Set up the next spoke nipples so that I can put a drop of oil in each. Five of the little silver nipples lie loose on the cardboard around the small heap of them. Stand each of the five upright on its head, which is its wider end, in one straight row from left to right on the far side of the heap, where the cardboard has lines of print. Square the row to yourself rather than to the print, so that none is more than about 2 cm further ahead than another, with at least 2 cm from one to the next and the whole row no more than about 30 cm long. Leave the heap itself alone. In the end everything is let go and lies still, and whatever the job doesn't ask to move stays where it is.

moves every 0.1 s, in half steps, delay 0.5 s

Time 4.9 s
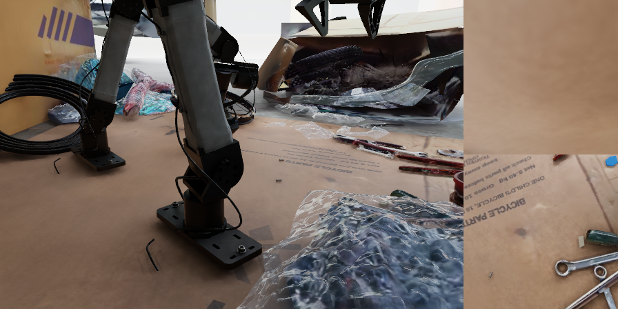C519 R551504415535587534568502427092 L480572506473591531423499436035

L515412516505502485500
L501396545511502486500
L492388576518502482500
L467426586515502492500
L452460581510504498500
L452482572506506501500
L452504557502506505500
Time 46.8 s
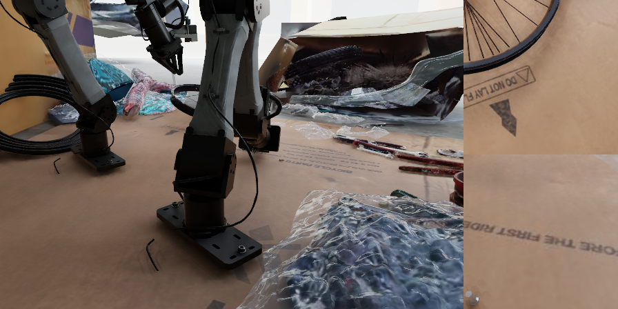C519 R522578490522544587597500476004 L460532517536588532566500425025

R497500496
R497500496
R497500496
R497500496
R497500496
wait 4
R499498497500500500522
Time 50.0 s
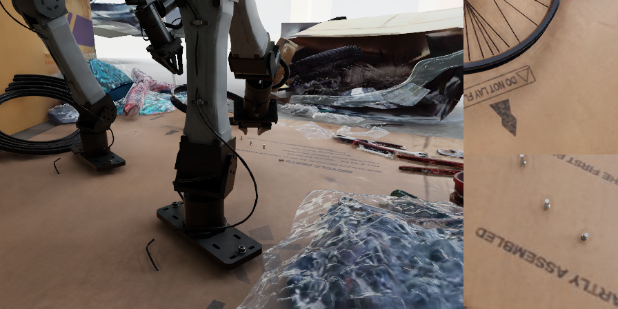C519 R512565472492580560600503509031 L460532517536588532566500425025

R491482500477458478500
R490484497476458477500
R492484498476458475500
R492486498477458473500
R495488497477458473500
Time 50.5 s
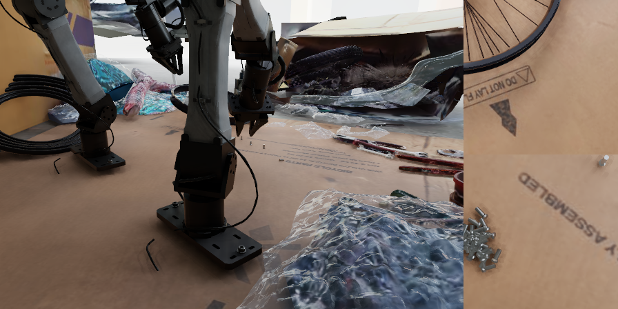C519 R507564466485592535595504531031 L460532517536588532566500425025

R495490497478458472500
R495492496478458472500
R495492496477460469500
R495494493478460467500
R495496496479460465500
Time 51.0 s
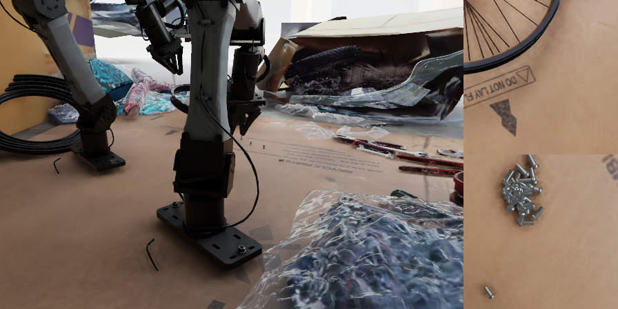C519 R503563461489599511586504551031 L460532517536588532566500425025

R496496494479460465500
R498500490479462465500
R499506484479462465500
R500512478481470466500
R502516472481476471500
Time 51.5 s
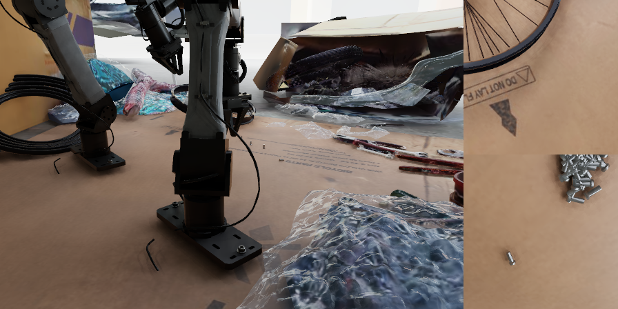C519 R498563455507599488569503573031 L460532517536588532566500425025

R508516475485486477500
R509522491494492486500
R507524503500498491500
R504526506
R503526508502500496500
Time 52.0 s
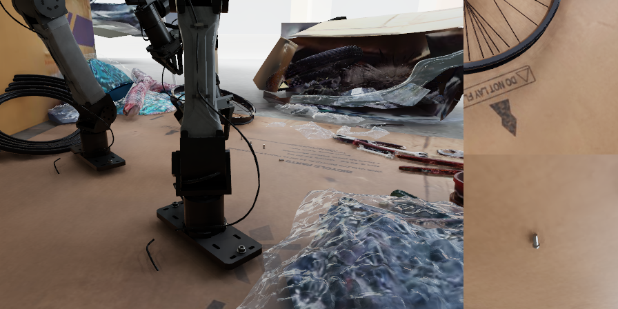C519 R494564450530593479551503586031 L460532517536588532566500425025

R502522505
R503522504
R503522504
R503524504
R502520501
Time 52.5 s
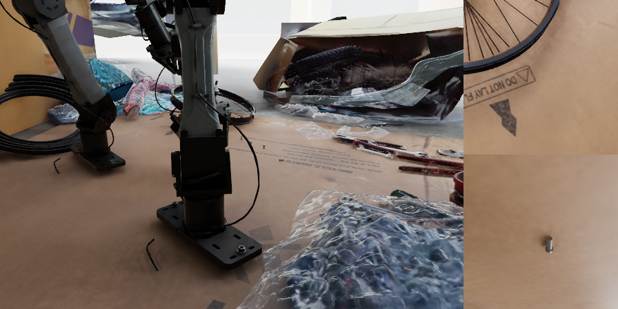C519 R495568448535591478549502587031 L460532517536588532566500425025

R502514501
R504508502
R503508504
R503508504
R503508504
